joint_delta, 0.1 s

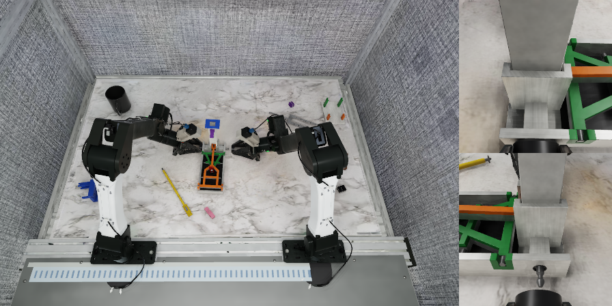R joints 14 125 61 10 -64 -51, 374 -59 20, 4 93 -36, 100 -4 1, 29. L joints -11 126 76 -26 59 73, 382 83 22, -4 -87 -50, -100 4 1, 30. Camera -144 -15 923, 48 -2 -87, -1 -100 2

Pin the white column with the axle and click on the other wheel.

R504505501512508512471 L500500500500500500497
